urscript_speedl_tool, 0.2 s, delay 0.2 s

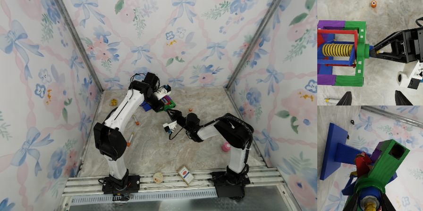R 72 711 513, -71 5 70, -22 -96 -15, 28. L 10 610 483, 41 87 28, 56 0 -83, 54. Camera 859, 1 78 62, 100 -1 0

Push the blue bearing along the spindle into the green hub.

speedl(in_tool([0.007, 0.006, -0.002, -0.03, 0.04, 0.00]), a=5) # right
rq_move(134) # right
speedl(in_tool([0.000, 0.000, 0.000, 0.00, 0.00, 0.00]), a=5) # left
rq_move(109) # left
